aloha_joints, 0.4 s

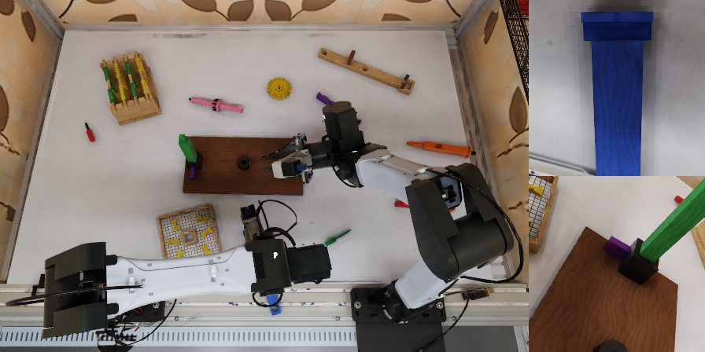R joints 22 104 49 10 -62 -74, 296 -25 110, -3 94 -33, 84 21 50, 22. L joints -81 105 78 -65 -11 -98, 86 -11 89, 19 6 -98, 29 -96 0, 33. Camera 7 -18 856, 33 0 -94, 0 -100 0
[-1.407, 1.832, 1.362, -1.129, -0.197, -1.707, 0.32, 0.385, 1.817, 0.853, 0.169, -1.087, -1.298, 0.21]

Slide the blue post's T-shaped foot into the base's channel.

[-1.279, 1.841, 1.252, -0.980, -0.197, -1.579, 0.46, 0.385, 1.817, 0.853, 0.169, -1.087, -1.298, 0.21]
